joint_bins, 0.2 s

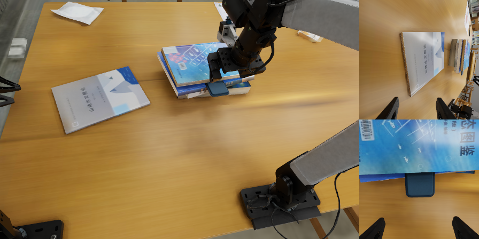R joints 17 86 73 -62 4 12, 305 -226 155, 27 1 -96, 8 -100 1, 90. L joints 28 100 65 -53 52 10, 336 336 111, 39 -69 -62, 10 -63 77, 49. Camera -101 24 552, 56 -18 -81, -18 -98 9

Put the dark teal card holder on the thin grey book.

128 129 126 131 128 128 245 128 128 128 128 128 128 135
